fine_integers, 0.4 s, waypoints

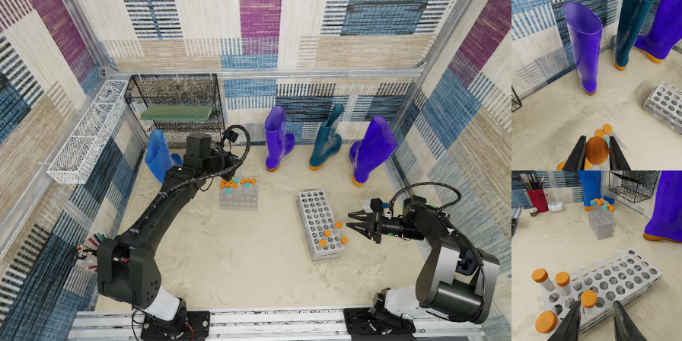R 258 -247 159, 36 87 -33, 92 -38 1, 31. L 428 116 267, 63 -59 -50, -67 -74 1, 20. Camera -114 60 889, 62 0 -78, -2 -100 -1
25787,-24651,15909,-17834,-12024,-12698,3138,42832,11551,26695,22772,-8734,13050,1992

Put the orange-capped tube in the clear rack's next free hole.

24640,-24021,16551,-17302,-11869,-12768,3248,42647,11342,26214,22389,-9065,13016,1338
